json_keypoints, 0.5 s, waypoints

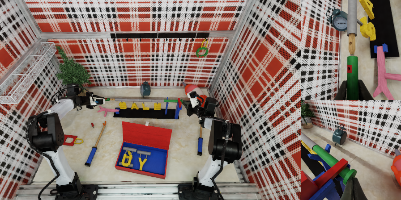R 472 -283 152, 76 59 -27, 62 -79 0, 0. L 506 253 148, 55 -64 -54, -68 3 -73, 18. Camera -124 -61 882, 65 -1 -76, -1 -100 0
{"right": {"points": [381.3, -354.2, 184.2, 466.2, -275.0, 152.3, 478.5, -290.8, 152.2]}, "left": {"points": [439.4, 329.5, 212.2, 492.9, 253.8, 133.8, 518.5, 252.7, 161.3]}}

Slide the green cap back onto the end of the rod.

{"right": {"points": [381.2, -354.3, 184.2, 466.2, -275.1, 152.4, 478.6, -290.9, 152.5]}, "left": {"points": [438.8, 314.6, 213.3, 494.3, 238.9, 136.8, 516.3, 237.9, 160.6]}}
